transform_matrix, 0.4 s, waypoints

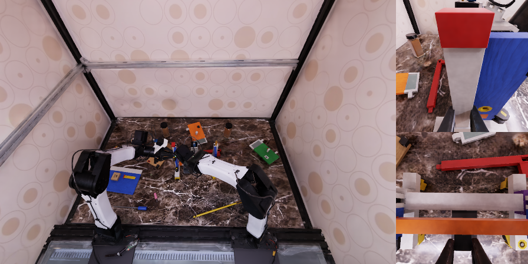R 305 -38 102, 47 1 -88, 3 -100 0, 20. L 356 79 133, 3 -96 -26, -100 -3 0, 20. Camera -121 -72 885, 64 2 -77, 2 -100 -1
right matrix: 0.880 0.029 0.475 0.305 0.026 -1.000 0.014 -0.038 0.475 0.000 -0.880 0.102; gripper: 0.020
left matrix: 0.007 -1.000 0.028 0.356 -0.261 -0.029 -0.965 0.079 0.965 -0.001 -0.261 0.133; gripper: 0.020

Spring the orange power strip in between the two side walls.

right matrix: 0.880 0.033 0.473 0.304 0.026 -0.999 0.020 -0.037 0.474 -0.006 -0.881 0.103; gripper: 0.000
left matrix: 0.007 -1.000 0.025 0.356 -0.257 -0.027 -0.966 0.079 0.966 0.001 -0.257 0.133; gripper: 0.000
